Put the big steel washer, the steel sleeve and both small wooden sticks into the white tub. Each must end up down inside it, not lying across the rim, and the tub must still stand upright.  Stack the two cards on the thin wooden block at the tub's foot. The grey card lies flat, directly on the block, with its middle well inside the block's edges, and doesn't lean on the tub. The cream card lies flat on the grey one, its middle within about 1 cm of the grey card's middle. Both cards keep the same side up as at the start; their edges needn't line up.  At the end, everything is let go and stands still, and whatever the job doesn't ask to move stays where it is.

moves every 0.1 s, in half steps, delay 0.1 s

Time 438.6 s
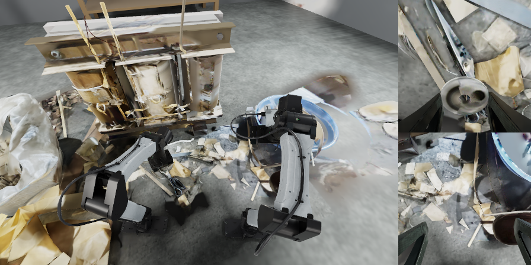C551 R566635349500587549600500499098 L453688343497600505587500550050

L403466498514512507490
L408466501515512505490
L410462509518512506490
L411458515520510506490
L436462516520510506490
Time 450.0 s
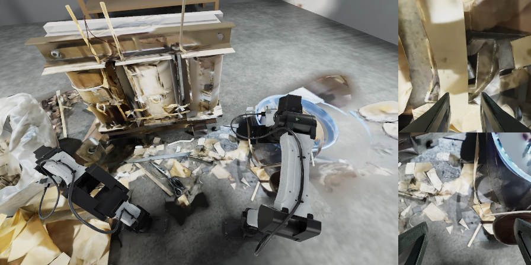C551 R566635349500587549600500499098 L367678314472596500479494598035

L554518409498460480500
L559520412500462480500
L559520414500462480500
L562518415502462479500
L562518417502464479500
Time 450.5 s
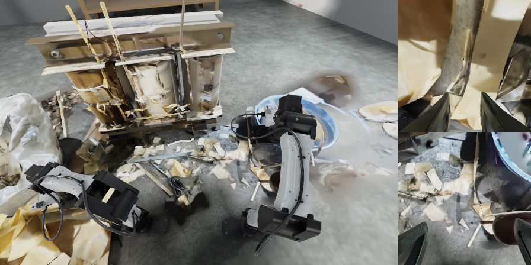C551 R566635349500587549600500499098 L374679297477597494455495589035

L565518419504464479500
L565520421504464479500
L566520425504466479500
L566520427506468480500
L569518430508470480500
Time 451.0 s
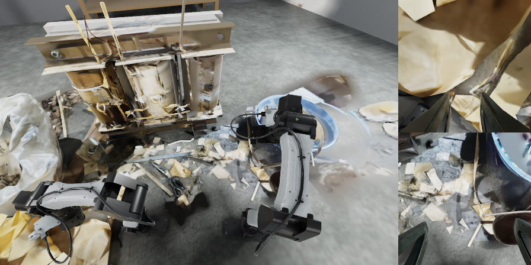C551 R566635349500587549600500499098 L381681280483598492433495574035

L569518432508470480500
L570518436510472479500
L571518440510474479500
L572518442512474481500
L572516446512474481500
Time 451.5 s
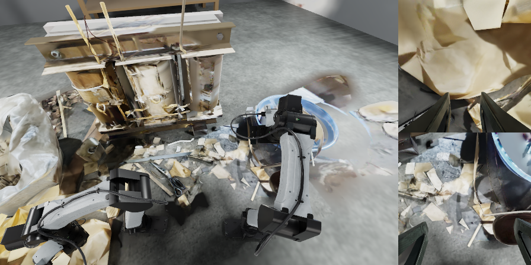C551 R566635349500587549600500499098 L391683263489599491416496554035

L575518449515474483500
L574522454517476482500
L574522456517476482500
L573520458519476484500
L573524460519476486500
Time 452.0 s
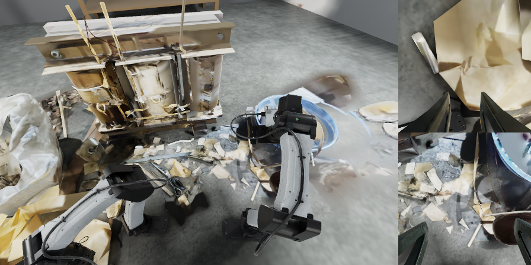C551 R566635349500587549600500499098 L402684248494599491405497532035

L566524466520480488500
L549520479516488490500
L537528490517496492500
L528534496515498493500
L526540499513498493500
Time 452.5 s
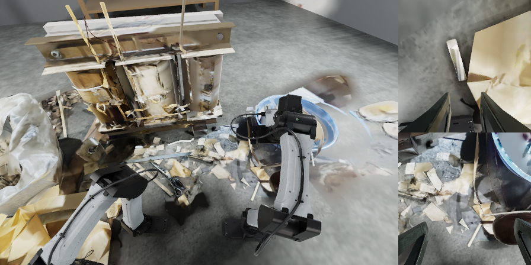C551 R566635349500587549600500499098 L413687240498600494402499517035

L523538501513498495500
L518532500511500496500
L515528501511500496500
L511530504511502496500
L511530506511502496500
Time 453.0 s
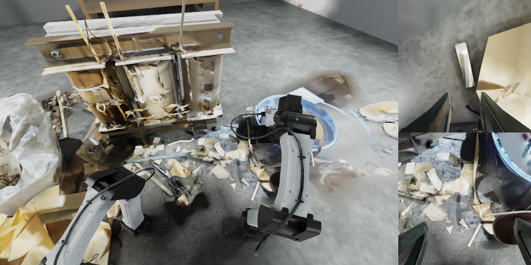C551 R566635349500587549600500499098 L416691238499600496401500515035

L514532507511502496500
L512530508511502496500
L510524508511500496500
L508518509511500496500
L508514510511500496500
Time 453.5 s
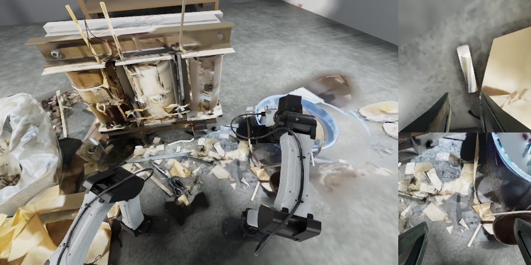C551 R566635349500587549600500499098 L416694238499600495401500516035

L509514512511500496500
L511514512511500496500
L511514512513500495500
L509512512511500496500
L504508511510502498500
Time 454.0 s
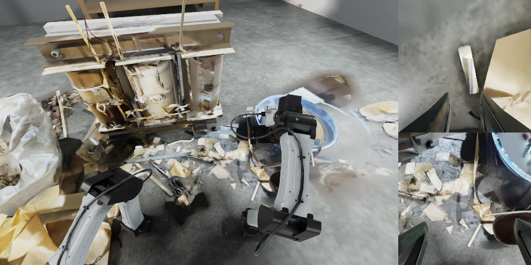C551 R566635349500587549600500499098 L417695237500600497401500515035

L502502512
L504502509
L504500509
L504500507
L503500505
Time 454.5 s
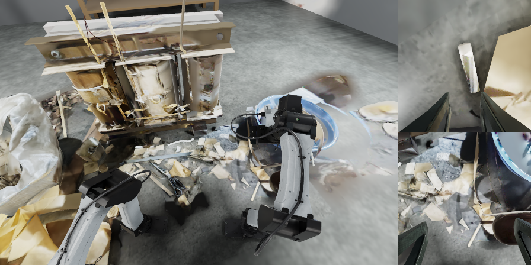C551 R566635349500587549600500499098 L417696238500600500401500516035

hold
hold
hold
hold
L489502476495500503500
L477504452489502504500
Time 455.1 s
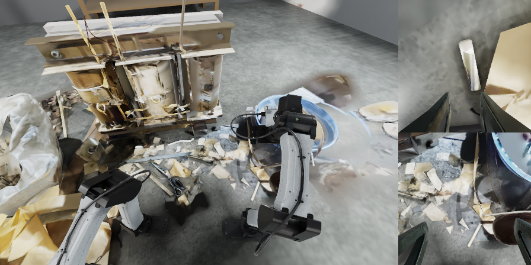C551 R566635349500587549600500499098 L418696239501600501401501516035

L475524448489502504500
L474532446487504505500
L477536450487504505500
L482526461489502504500
L487526470489502504500
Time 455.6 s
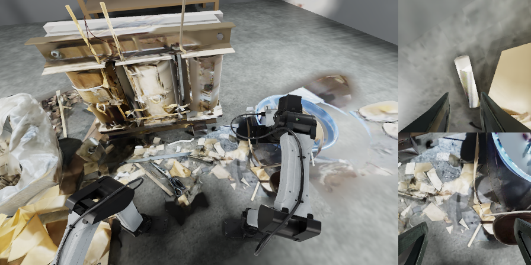C551 R566635349500587549600500499098 L416702235502600503402501518035

L489524476489502504500
L491526477491502504500
L492524479491500504500
L491520477491500504500
L490518480491500504500
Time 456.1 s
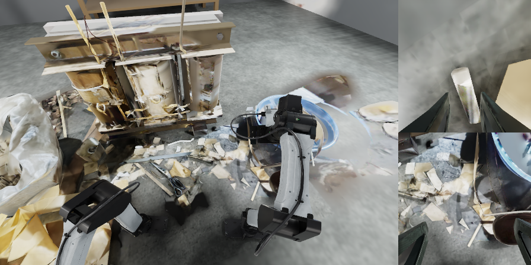C551 R566635349500587549600500499098 L415707234501600503402501518035

L490514480491500504500
L495508487494500501500
L496504493
L496502493
L496502493
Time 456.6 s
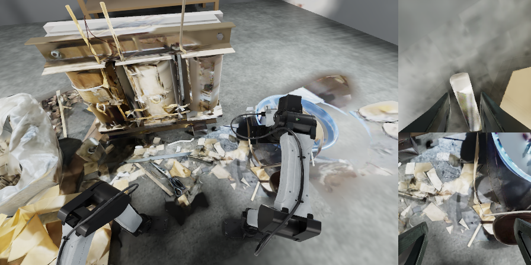C551 R566635349500587549600500499098 L415709234501600502402501518035

L496500491
L496500491
L496500491
L496498489
L496498489
L496498491
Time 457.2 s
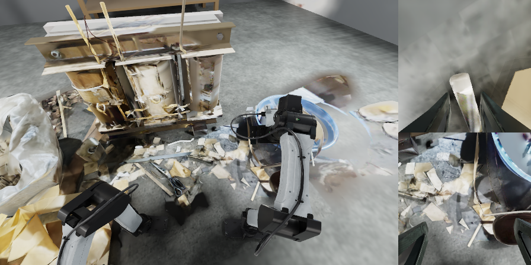C551 R566635349500587549600500499098 L415709234501600502402501518035

L497498495
L498498498
hold
hold
hold
L500498500502500500465
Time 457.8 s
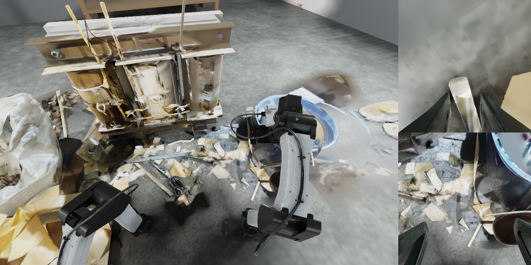C551 R566635349500587549600500499098 L415710233500600500402500518035

L500498500502500500466
L500498500502500500484
L500498500502500500484
L500498500502500500484
L499474496498500500490
L498452492497500503490
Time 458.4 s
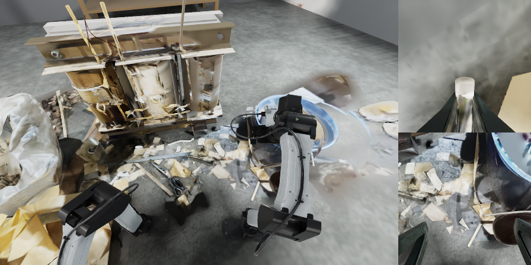C551 R566635349500587549600500499098 L415709233501600500402501518018

L497424497496504501490
L497406505494508501490
L494410528495518497490
L490422551495524495490
L481448576498532492490
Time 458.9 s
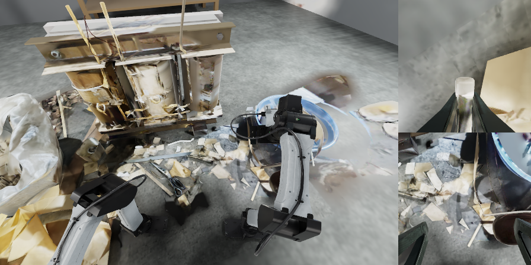C551 R566635349500587549600500499098 L413696233498600494402499522018

L481466582498534492490
L492482559498524492490
L489488555497522495490
L484490559495524495490
L470486570491530498490
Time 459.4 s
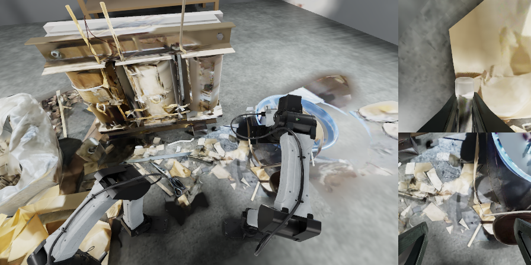C551 R566635349500587549600500499098 L406689245496600492410500544018

L466484573490530500490
L465480565488526502490
L463476559488524502490
L475480536490514502490
L469476535489516506490
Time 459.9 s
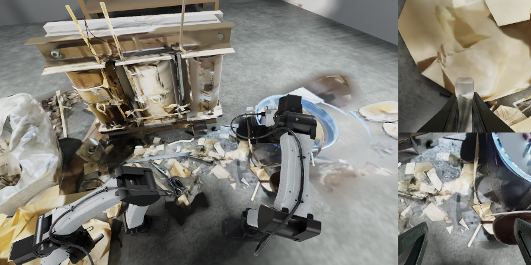C551 R566635349500587549600500499098 L397686259490599489424500565017

L457470540486518511490
L460470533488516511490
L456472536488516513490
L451474537488518513490
L456478532490516512490
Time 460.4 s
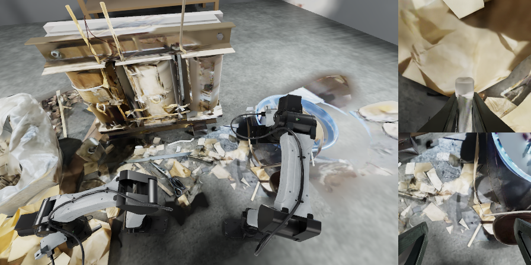C551 R566635349500587549600500499098 L391684270486598487436501577017

L449476539490518512490
L446476544491520514490
L449476537490518512490
L446474542491518516490
L442472547491520516490
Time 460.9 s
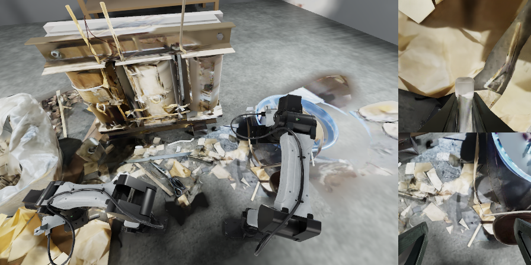C551 R566635349500587549600500499098 L385681281481597488452502587017

L447476540493516516490
L444474545494520518490
L441474551494522518490
L446476544494518518490
L441474551496522519490
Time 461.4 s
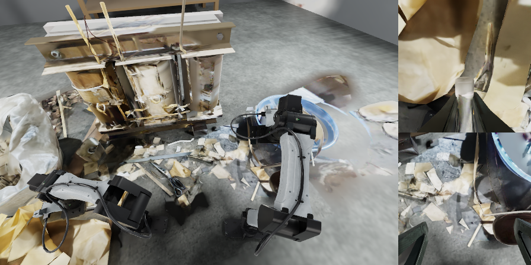C551 R566635349500587549600500499098 L380679291475596489467502594017

L440472556494524520490
L436470563494528520490
L433468571496532521490
L431468572496534521490
L435468569496532521490
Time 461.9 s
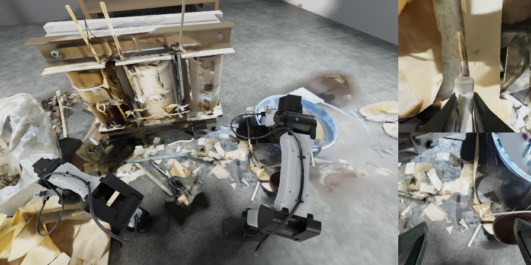C551 R566635349500587549600500499098 L373676303469595493484502599017

L434468575498534521490
L435468579498536521490
L437468577498536521490
L438470585502538520490
L441470590506540517490
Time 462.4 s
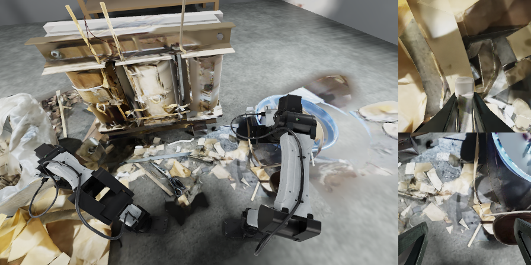C551 R566635349500587549600500499098 L366673316463593500506502600017

L451474576505532515490
L450474582507534515490
L449472586507536515490
R501512496500502498488 L443468600508540517490
R502524489497506497488 L443468608510544518490
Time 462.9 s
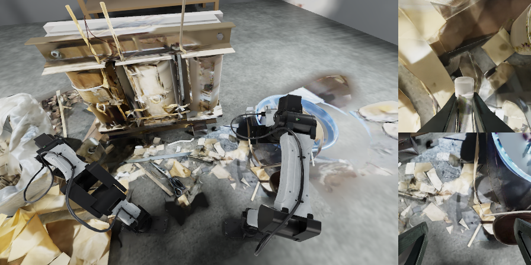C551 R566635349500587549600500499096 L360670329461592509526502597017

R503548477493512497481 L448468609510546516490
R506558468493520497487 L448468609510546516490
R505562466493524497482 L453470608507546513490
R507562468495526497488 L461476604506546509490
R508564472495528497481 L465476606506546509490
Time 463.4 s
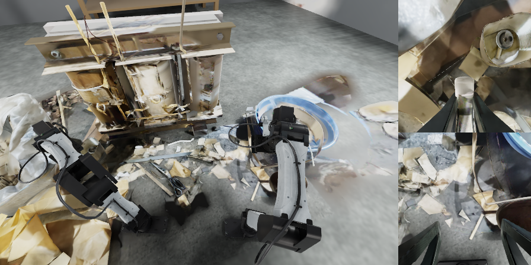C551 R566647342503591541600501492067 L352666346460589521549502587017

R510566471493530497487 L471480602505546505490
R510564471494530499482 L477486603503548503490
R510566471494530499488 L479490605502548502490
R510568469494530499493 L485500603500548500490
R509568467494530499500 L489510601498548498490
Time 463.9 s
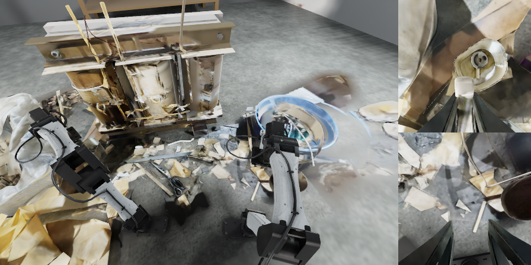C551 R566662335507595532597500477040 L346662364464588533570502571017

R509568467494530499500 L493532591495544497490
R509568467492530500500 L497552580492540493490
R508564470492530502500 L500578559490530492490
R508560472492530502500 L499592543490524492490
R510546478496526499500 L500578529492516493490
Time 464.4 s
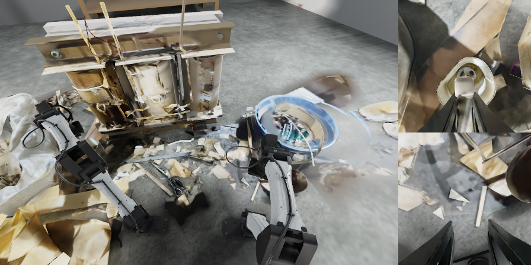C551 R566677328509597522593500462039 L343669378474590536584502554017

R509550476496524499500 L495582524491512498490
R509552474496524501500 L492590522491508498490
R509544476496520501500 L490582521494506499490
R513540483498516498500 L488578521494504501490
R516536490500512498500 L486568519497504503490
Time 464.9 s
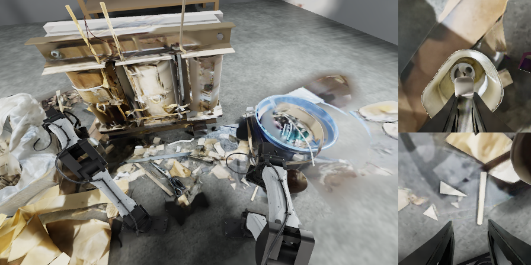C551 R566687323508598515588500453039 L345681379481593530586501551017

R516538488500510498500 L484560522497504505490
R514532489500510498500 L486560521497504503490
R510524492502506498500 L488556519
R511520494 L489552517
R511520494 L489548515
